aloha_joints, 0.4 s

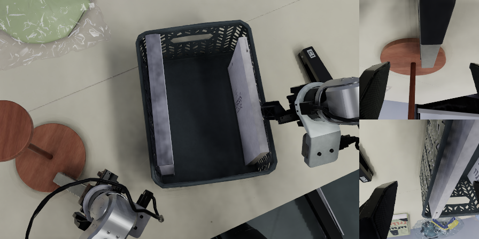R joints -115 -96 92 -5 -11 -56 58, 261 -202 187, 31 9 -95, 13 98 13, 71. L joints -88 71 -92 -41 33 33 -83, 263 163 93, 33 28 -90, -63 78 1, 71. Camera 151 37 833, 24 -10 -97, -39 -92 0
[-1.537, 1.232, -1.608, -0.707, 0.573, 0.573, -1.454, 0.85, -2.000, -1.672, 1.612, -0.095, -0.185, -0.976, 1.008, 0.85]

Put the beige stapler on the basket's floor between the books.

[-1.481, 1.158, -1.764, -0.587, 0.634, 0.622, -1.291, 0.77, -1.932, -1.744, 1.587, -0.032, -0.464, -1.065, 0.749, 0.86]
